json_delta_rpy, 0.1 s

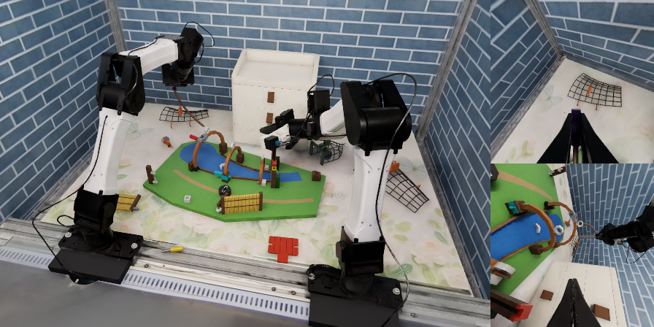R 387 -41 160, 27 91 -32, 19 27 94, 0. L 561 306 198, 54 49 -68, 51 -84 -20, 12. Camera -467 -153 704, 77 15 -62, 20 -98 0

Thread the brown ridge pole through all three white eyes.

{"left": {"position": {"x": 0.0, "y": -0.1, "z": 0.5}, "grip": 0.00}}
